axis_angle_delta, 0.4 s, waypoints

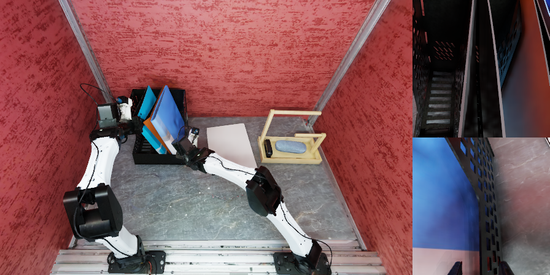R 454 152 113, 74 23 -63, -2 -93 -37, 31. L 476 338 266, 79 -23 -56, -7 -95 29, 21. Camera -110 66 895, 63 -1 -78, 0 -100 2

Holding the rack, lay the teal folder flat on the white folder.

right position: 1.3 0.9 -3.1; rotation: -0.45 0.55 0.71 2.1; gripper: 3.1
left position: 0.0 0.0 0.0; rotation: 0.63 0.35 -0.69 0.1; gripper: 0.0
